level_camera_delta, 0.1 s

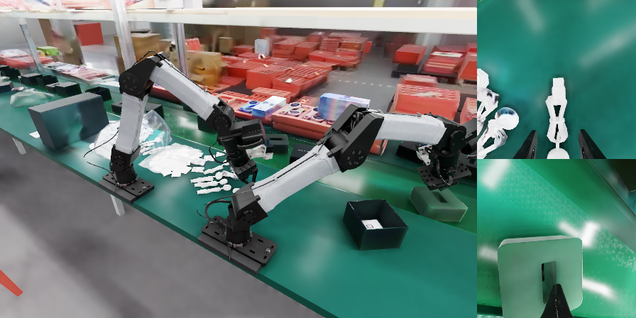R 594 475 617, 44 85 28, 89 -44 -9, 0. L 28 507 706, 31 94 15, 41 1 -91, 43. Camera 545, -1 52 86, 100 1 0

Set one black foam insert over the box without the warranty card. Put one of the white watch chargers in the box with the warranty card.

R496534501501498506500 L503510501500500499500
